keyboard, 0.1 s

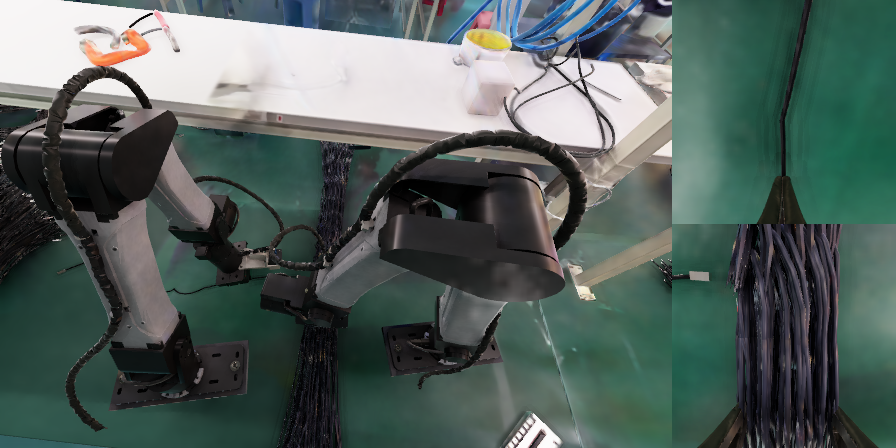R 8 638 181, 0 98 21, 100 1 -6, 58. L -181 686 278, 22 98 0, 11 -3 -99, 2. Camera 714, 5 84 54, 100 -6 0

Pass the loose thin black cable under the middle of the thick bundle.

R> r1 x41 L> x2
